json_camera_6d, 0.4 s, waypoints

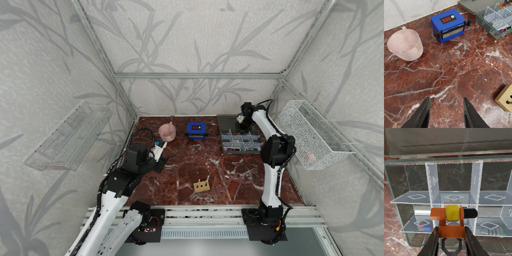R 328 37 860, -7 54 84, 100 7 4, 29. L -142 145 624, 40 -11 91, 86 40 -32, 39. Camera 798, -1 -63 -77
{"right": {"position": [0.328, 0.037, 0.860], "rotation": [0.040, -0.836, 0.548, 0.997, 0.073, 0.037], "gripper": 0.029}, "left": {"position": [-0.142, 0.145, 0.624], "rotation": [0.324, -0.911, -0.255, 0.859, 0.397, -0.325], "gripper": 0.039}}

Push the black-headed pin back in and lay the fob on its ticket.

{"right": {"position": [0.328, 0.050, 0.850], "rotation": [0.037, -0.799, 0.600, 0.997, 0.070, 0.031], "gripper": 0.000}, "left": {"position": [-0.142, 0.145, 0.624], "rotation": [0.329, -0.911, -0.249, 0.858, 0.398, -0.324], "gripper": 0.040}}
